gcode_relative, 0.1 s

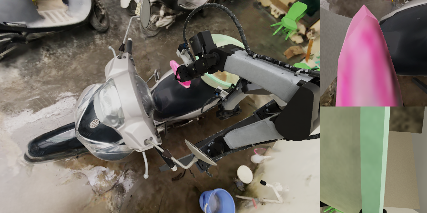R 233 -162 964, 75 -66 -4, 6 1 100, 15. L 347 219 1106, 39 -3 -92, -7 -100 0, 48. Camera 96 627 1621, 27 -41 -87, -50 -83 23

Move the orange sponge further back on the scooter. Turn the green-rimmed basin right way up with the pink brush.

T1 G91 G1 X0.4 Y1.7 Z0.0 A0.1 B0.0 C0.3 S0.0
T2 G91 G1 X0.0 Y0.0 Z0.0 A0.0 B0.0 C0.0 S46.3
